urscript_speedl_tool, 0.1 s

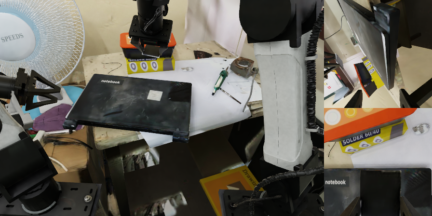R -21 293 576, 1 90 43, 99 6 -15, 50. L -286 381 471, 86 42 28, -48 86 18, 47. Camera 439, 2 67 74, 100 -3 0

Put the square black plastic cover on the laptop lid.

speedl(in_tool([-0.107, -0.081, -0.001, 0.06, -0.03, -0.16]), a=5) # right
rq_move(127) # right
speedl(in_tool([0.000, 0.000, 0.000, 0.00, 0.00, 0.00]), a=5) # left
rq_move(127) # left
